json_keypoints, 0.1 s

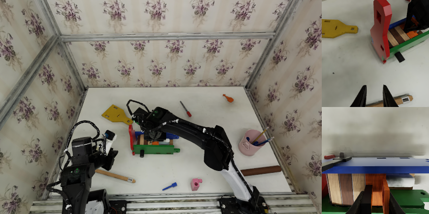R 298 76 97, 25 0 -97, -2 -100 -1, 33. L 201 261 154, 65 -34 -68, -47 -88 -1, 25. Camera -149 59 875, 64 -2 -77, -2 -100 0
{"right": {"points": [268.0, 75.6, 213.3, 298.8, 102.1, 97.4, 297.6, 49.2, 97.0]}, "left": {"points": [123.0, 301.4, 235.8, 190.0, 240.9, 153.6, 211.0, 280.4, 153.9]}}

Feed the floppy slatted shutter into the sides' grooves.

{"right": {"points": [266.9, 82.1, 214.5, 296.9, 99.9, 97.9, 295.8, 59.9, 98.4]}, "left": {"points": [123.0, 301.3, 235.8, 189.8, 240.5, 153.7, 211.2, 280.4, 154.0]}}
